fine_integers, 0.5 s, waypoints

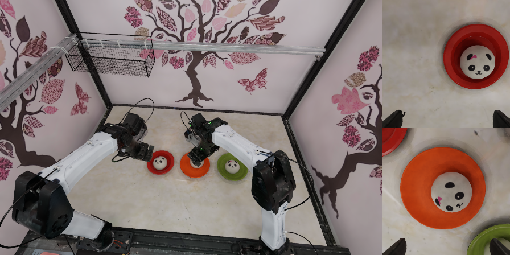R 335 -46 112, 12 11 -99, 74 -67 2, 87. L 309 223 139, 29 -4 -96, -13 -99 0, 93. Camera -83 -21 805, 65 4 -76, 7 -100 1
33471,-4574,11160,-28163,-12534,-2445,8697,30886,22285,13916,30756,-2073,4631,9278

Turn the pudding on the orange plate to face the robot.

36394,-2706,6401,-22383,-22161,-99,8604,30885,22285,13916,30751,-2066,4649,9360
